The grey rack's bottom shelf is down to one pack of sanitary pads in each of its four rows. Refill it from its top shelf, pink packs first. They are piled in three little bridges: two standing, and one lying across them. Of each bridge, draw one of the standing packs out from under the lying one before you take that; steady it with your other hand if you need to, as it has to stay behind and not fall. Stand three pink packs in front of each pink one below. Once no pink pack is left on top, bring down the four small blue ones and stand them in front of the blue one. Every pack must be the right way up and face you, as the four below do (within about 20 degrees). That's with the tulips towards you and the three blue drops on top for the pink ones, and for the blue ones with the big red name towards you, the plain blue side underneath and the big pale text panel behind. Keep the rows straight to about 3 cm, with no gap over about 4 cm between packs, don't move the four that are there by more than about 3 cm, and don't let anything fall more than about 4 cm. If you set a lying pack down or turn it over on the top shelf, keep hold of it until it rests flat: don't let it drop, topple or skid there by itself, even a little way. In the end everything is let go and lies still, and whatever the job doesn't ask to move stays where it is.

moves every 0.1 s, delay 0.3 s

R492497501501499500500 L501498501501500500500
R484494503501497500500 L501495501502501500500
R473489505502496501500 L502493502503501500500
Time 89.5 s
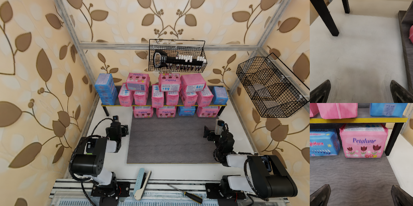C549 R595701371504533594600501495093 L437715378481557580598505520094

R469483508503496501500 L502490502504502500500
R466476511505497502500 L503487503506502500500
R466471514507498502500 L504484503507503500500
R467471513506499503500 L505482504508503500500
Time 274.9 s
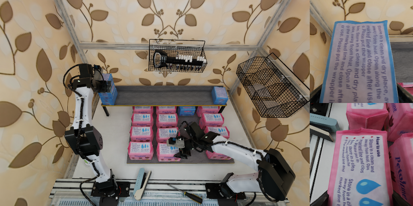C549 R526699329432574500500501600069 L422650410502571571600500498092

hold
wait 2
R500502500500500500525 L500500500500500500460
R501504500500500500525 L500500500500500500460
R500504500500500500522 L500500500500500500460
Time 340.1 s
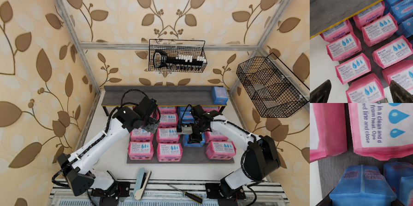C549 R550699348469595501504501600057 L491659353516584552590509457092

R504517499497498496490 L506504502494498487500
R505518499496498496490 L506503503494498485500
R505520499495499495490 L506503504494497484500
R506522498495499495490 L505502504494497483500
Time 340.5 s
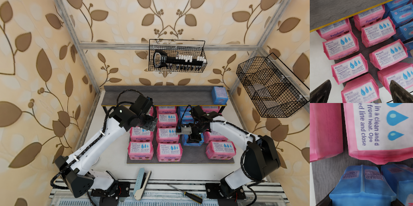C549 R550700349467594504502497600057 L490659354522584549592499462092

R506520497494499495490 L508502502495499486500
R506517495494499495490 L510502501497502490500
R506515495494499495490 L512503500498504493500
R506514495495499496490 L511504501498504495500
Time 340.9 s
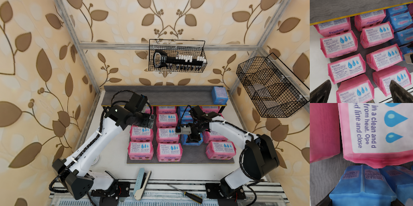C549 R549702351467594505502496600057 L488658356527584547594486470092

R506514495495499496490 L509504501499504496500
R506514495494500495490 L508504501499503496500
R506512495495500496490 L507505501499503497500
R505508495496500497490 L505503501500502498500
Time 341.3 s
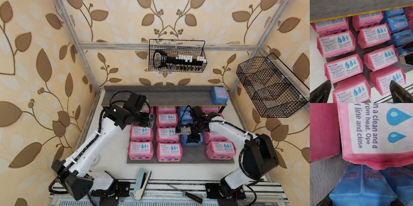C549 R549703351467594504501496600057 L489658355531583546594482470092

R504502496 L503501501
R503501497
R502501498
R502501498
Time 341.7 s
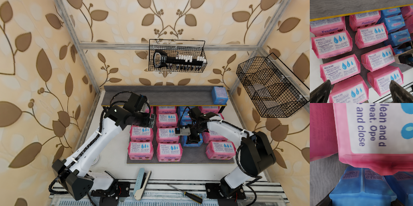C549 R550706350470595501500499600057 L490659355534583545593479469092

R501500498
hold
hold
hold
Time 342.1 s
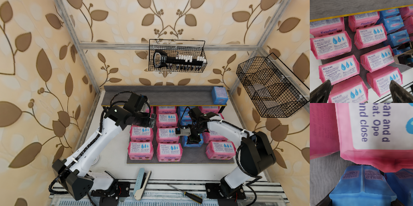C549 R551706349471596500501500600057 L491659356535582545592478469092

hold
R499501501500500500522
R499502500500500500522
R499502500500500500519
R499502500
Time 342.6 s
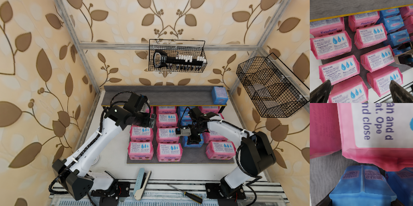C549 R551706349471596500501500600058 L491659356535582545592478468092

R499498501
R499495501
R499491501
R499487501
R498482503
R498478504
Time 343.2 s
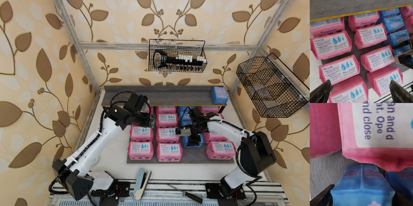C549 R551706349471596499501501600077 L491659356535582545592478468092

R498474504
R498472503
R501467503503502502500
R503463504504504503500
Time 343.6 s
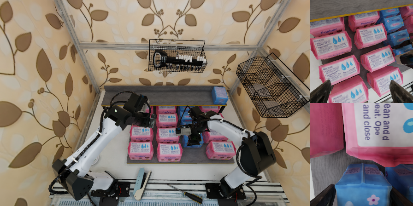C549 R551704349472596498501502600077 L491659356535582545592478468092

R509461507507508506500
R514462511510512509500
R518466514512516511516
R518471515512517513516
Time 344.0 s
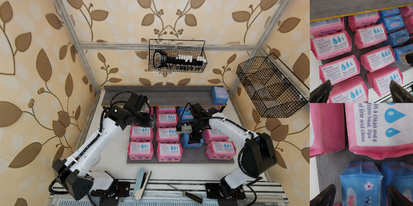C549 R552696350471596501502500600077 L491659356535582545592478468092

R516479516513518515509
R515482520514518516500
R514482522515518516500
R514479526517518517500
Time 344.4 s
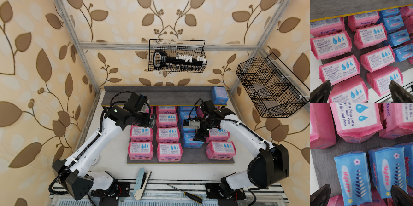C549 R560689353465592517520490597092 L491659356535582545592478468092

R514478528519518517500
R515477528520519517500
R515476529520518517500
R515474530521518517500
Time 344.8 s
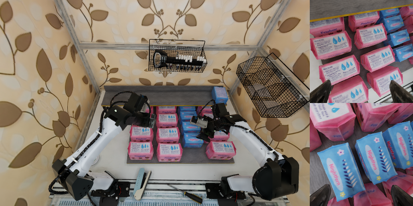C549 R567688357461587532538484591092 L491659356535582545592478468092

R516473532521518517500
R517473531522518517500
R518471532523518517500
R519469532524518517500
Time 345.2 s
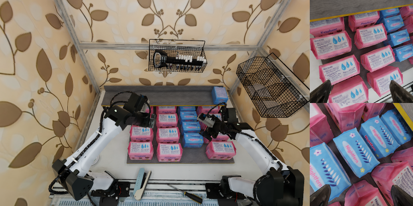C549 R576687362461576553561478576092 L491659356535582545592478468092

R519466532525518516500
R520464532525518516500
R521463532526518515500
R523461532526519515500
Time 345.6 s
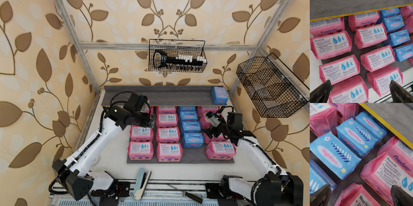C549 R583688368466564569578478559092 L491659356535582545592478468092

R525461532527520514500
R528461532527521513500
R530463531526521513500
R531463530526522513500
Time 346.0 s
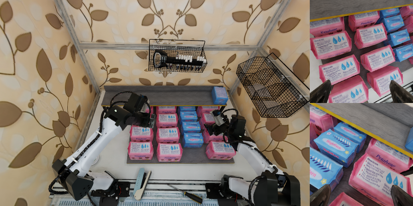C549 R589686373472551581588481543092 L491659356535582545592478468092

R530461529527521512500
R529460527527521511500
R529460526527520510500
R528460525527519510500
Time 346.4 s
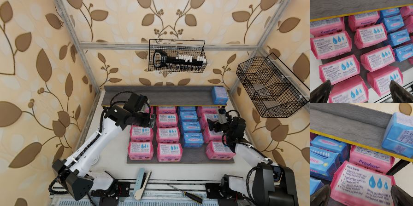C549 R597686381486536592597488519092 L491659356535582545592478468092

R526462524527517509500
R523464522526515507500
R519463517525512505500
R515462515523509504500
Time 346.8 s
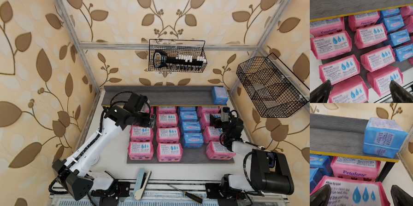C549 R603686387499526597600493503092 L491659356535582545592478468092

R512461513522507502500
R509463513520505501500
R507464513518504501500
R506462514517503501500
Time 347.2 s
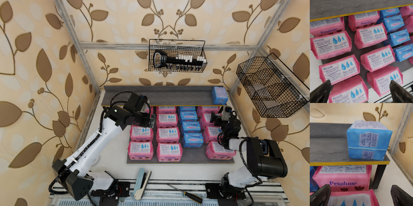C549 R608687392509516598600498492092 L491659356535582545592478468092

R506463515515503500500
R505463515515502500500
R504464513514502500500
R504466509514502500500
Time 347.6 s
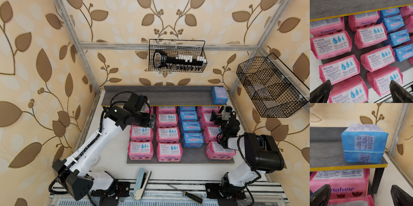C549 R609687394510513599599499490092 L491659356535582545592478468092

R503467507513502500500
R503467507513502500500
R503467507513502500500
R503467506513502500500
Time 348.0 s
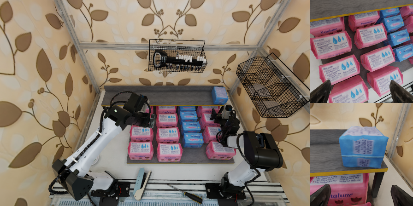C549 R610686396511512599599499489092 L491659356535582545592478468092

R503470505512501500500
R501478503509501500500
R500486501506500500500
R500492500503500500500
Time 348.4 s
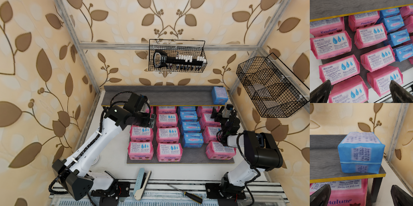C549 R611682397513506599599500487092 L491659356535582545592478468092

R499497500
hold
hold
hold
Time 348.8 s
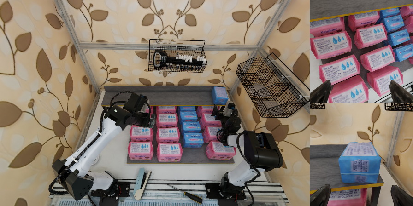C549 R611678397513500599599501487092 L491659356535582545592478468092

R500500504
R500499507500498500500
R500500510
R500505510498497500500
R499508509497498500500
R499508509497498500500
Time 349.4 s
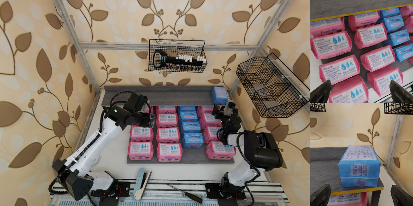C549 R611676399513498599599501487092 L491659356535582545592478468092

R499509507497498500500
R499509504497498500500
R498510502496498500500
R498509501497498500500
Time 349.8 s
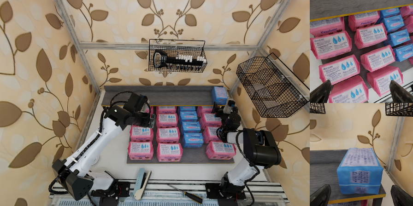C549 R611676402513497599599501487092 L491659356535582545592478468092

R498508501497498500500
R498509501497498500500
R498508501497498500500
R499507500
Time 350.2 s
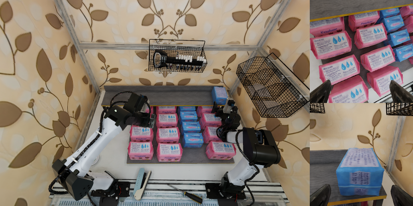C549 R611676402512498599599501488092 L491659356535582545592478468092

R500504500
R501502500
hold
hold
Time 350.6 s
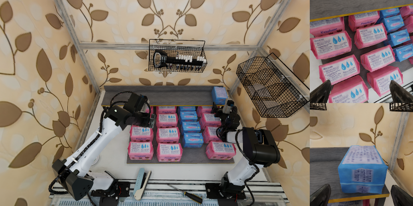C549 R610678403510500599599501490092 L491659356535582545592478468092

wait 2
R502500506
R503500513
R504500518500501500500
R503501517
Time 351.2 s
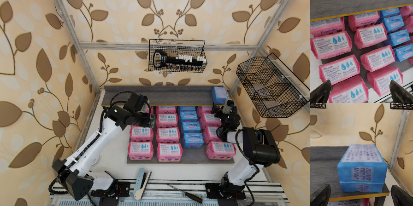C549 R611678403510500599599501490092 L491659356535582545592478468092

R503502514
R502503510
R501503508
R501502508
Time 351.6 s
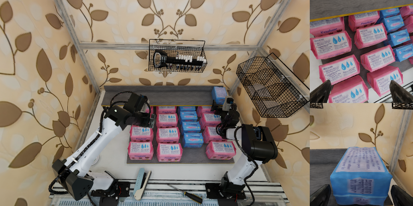C549 R612678408510500599599501490092 L491659356535582545592478468092

R501501509
R501501509
R501501507
R500502504
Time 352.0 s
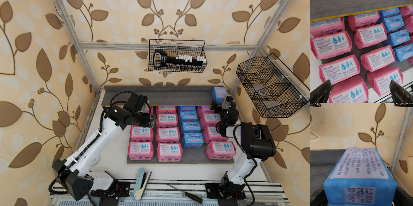C549 R612678411510500599599501490092 L491659356535582545592478468092

R500501502
hold
hold
hold
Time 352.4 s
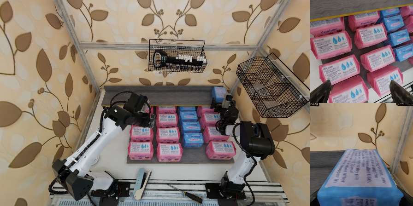C549 R612678413510500599599501490092 L491659356535582545592478468092

R499501500500501500460
R499501500500501500460
R499497499500501500460
R501492498500501500460
R501485491500501500460
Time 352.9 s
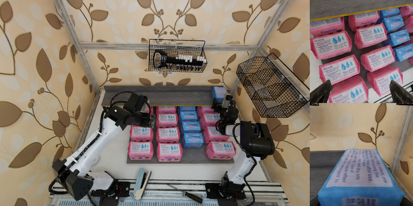C549 R613678413511500599599501489072 L491659356535582545592478468092

R501478484500501500460
R500479484
R499482486
R500488491
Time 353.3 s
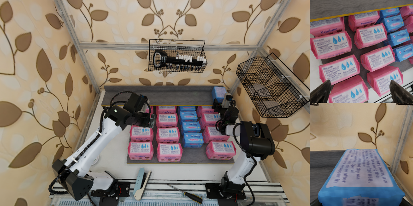C549 R613678413511502599599501489071 L491659356535582545592478468092

R500494492
R500493492
R500491493
R500489494503501500490
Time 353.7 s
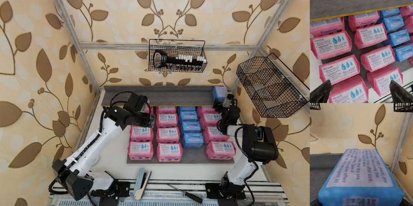C549 R612675411511503599599501489071 L491659356535582545592478468092

R500488496503501500490
R501491498
R501496499
hold
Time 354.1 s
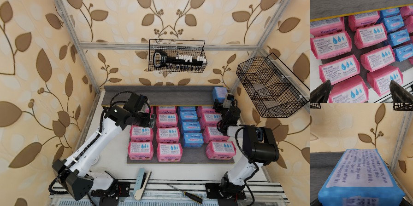C549 R612675410511503599599501489071 L491659356535582545592478468092

hold
hold
hold
hold
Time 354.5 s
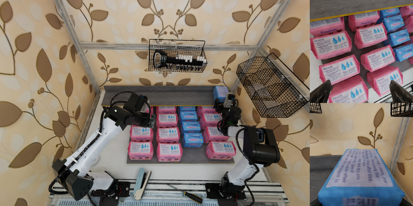C549 R612673409511501599599501489071 L491659356535582545592478468092

R499499492 L503499500498499499500
R499498484 L506498501497498499500
R492495474500499495490 L509497501496497498500
R487490470501498490490 L512496502495496497500
R479490469501497483490 L514496501494495497500
R474492471500497479490 L516496500493495497500
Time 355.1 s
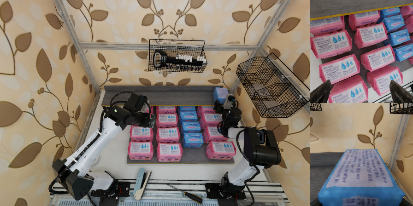C549 R612674406512503599599501488071 L490659356534583545593478470092

R467494474500497475490 L517496500492494496500
R467495475500497473490 L517497500491493496500
R469497477499498472490 L518497499491493496500
R471498477499499472490 L518497499490493496500
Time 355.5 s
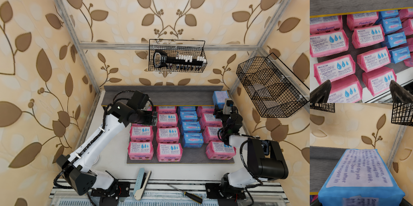C549 R606671395509501600599487491071 L494657356535584542593474475092

R471499479498499472490 L518498498490493496500
R471503479497499471490 L517498498490493496500
R472506480496499471490 L518499497490493496500
R472509481496500471490 L518498498490493496500
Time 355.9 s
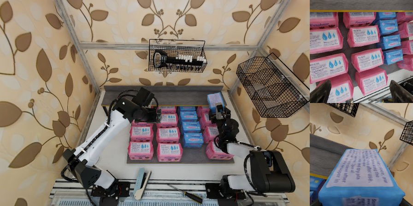C549 R594669387504497600593463496071 L499656357536585538593469482092

R472509482495500471490 L518498498490493496500
R472510482495500471490 L518499498490493497500
R473509482495500470490 L518500497490493497500
R474510482496500470490 L518500496489493497500
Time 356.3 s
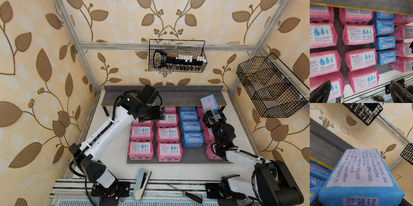C549 R583667379498497600580440499071 L504654357537586534593463491092

R474512483495501470490 L517500496489493497500
R474513483495501470490 L517500497489492497500
R474513483495501469490 L517501496489493497500
R475511483496500469490 L518502496489493497500
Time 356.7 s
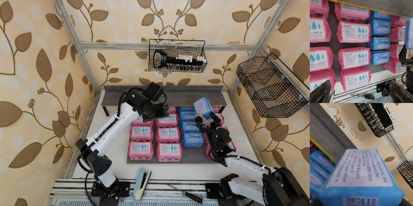C549 R571666372493498600559419503071 L510652357539587530591459501092

R476510484496500469490 L518502496489493497500
R475508485497500470490 L518502496489493497500
R474506485498500470490 L517504496489493498500
R473503486498500470490 L516505496490494498500
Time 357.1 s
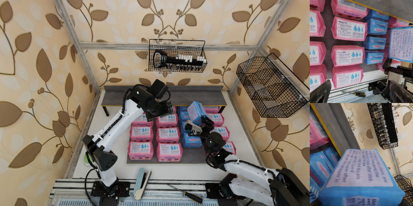C549 R562668366489502599538407506071 L514651358540588526589456509092

R473500488499500471490 L515508496491495499500
R472500489499500470490 L513509496492496499500
R472503488499499470490 L511511497494497500500
R472504488498499470490 L509511498495498500500
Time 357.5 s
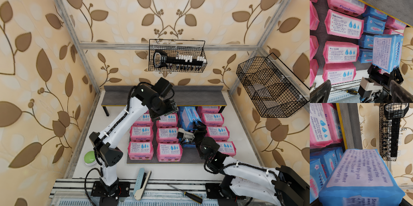C549 R552670359485506599511401508071 L519650358542588523587454518092

R481504493499500477490 L508510499496499501500
R484503494499500478490 L508511500497500501500
R485504495499500480490 L508512500
R482504494499500480490 L508511500
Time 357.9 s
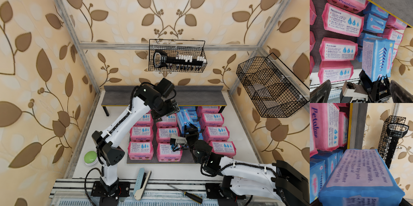C549 R542669354482510598484402507071 L521651357543588521586453523092

R484503495499499483490 L507511500
R488504497498500485490 L507511500
R490503497498500486490 L507511500
R489503497499500487490 L507510500
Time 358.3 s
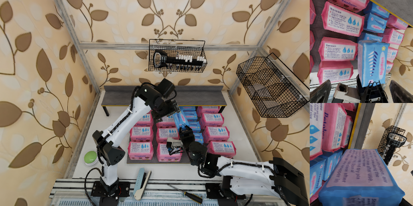C549 R538669351482512598470405506071 L521652358542588520586454523092

R488504497499500487490 L507508500
R488505497499500487490 L507508500
R489504498499500488490 L506509500
R492503499499500491490 L506509500
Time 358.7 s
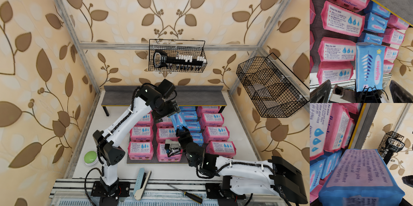C549 R536669350482513598463407506071 L522653358542588520586454523092

R495503500499501492490 L505509500
R496503501499501493490 L504506500
R495503501499501494490 L502504500
R495502501499500495490
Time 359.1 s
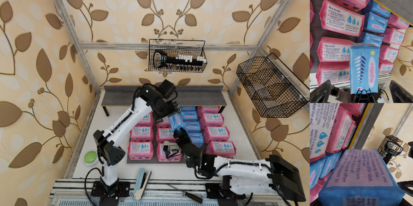C549 R534670349482514597457410505071 L523654358542589519586454523092

R495502501499500495490
R496502501499500496490
R498502500499500497490
R499502500
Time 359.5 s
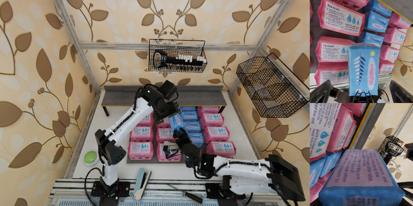C549 R533670349483515597455411506071 L523655358542589519586455523092

hold
hold
hold
hold
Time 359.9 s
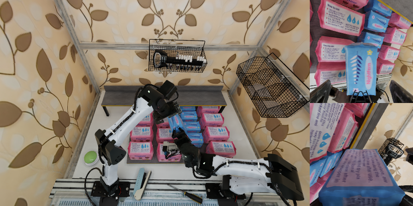C549 R533670349483516597453412507071 L523656358542589519586455523092

L503505502
L507511503499500502500
L510517505
L512521506
L508515505
